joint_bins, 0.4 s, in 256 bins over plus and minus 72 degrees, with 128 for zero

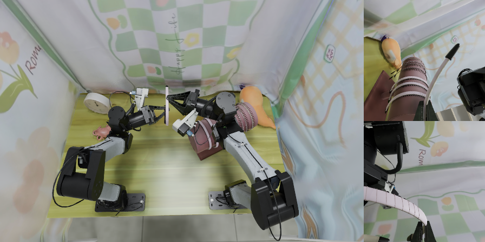R joints 18 70 43 36 -54 -81, 285 6 348, 30 95 10, -1 -10 100, 5. L joints -9 86 29 61 61 -71, 310 29 231, 33 -94 3, -38 -10 92, 4. Camera -111 -38 954, 46 1 -89, -2 -100 -2

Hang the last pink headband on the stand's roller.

120 119 121 128 123 131 89 128 128 128 128 128 128 0
